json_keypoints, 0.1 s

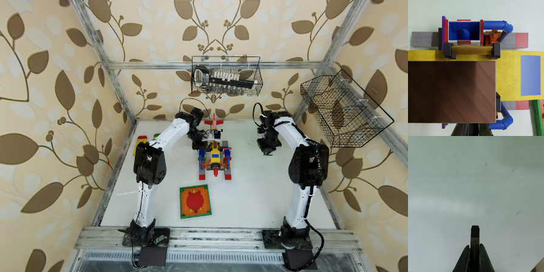R 378 -271 126, -5 -6 -100, 18 -98 5, 9. L 392 45 148, 0 -43 -90, -100 -2 1, 9. Camera -124 31 871, 64 3 -77, 2 -100 -2
{"right": {"points": [383.7, -263.2, 245.9, 375.1, -256.3, 125.6, 380.2, -284.8, 127.1]}, "left": {"points": [391.9, 97.1, 256.4, 377.7, 44.7, 148.4, 406.7, 45.4, 148.1]}}

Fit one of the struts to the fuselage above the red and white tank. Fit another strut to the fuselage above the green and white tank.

{"right": {"points": [387.2, -246.8, 266.3, 384.7, -236.0, 146.4, 392.9, -254.3, 146.2]}, "left": {"points": [392.6, 97.7, 253.3, 382.4, 45.1, 145.5, 402.4, 45.5, 145.2]}}
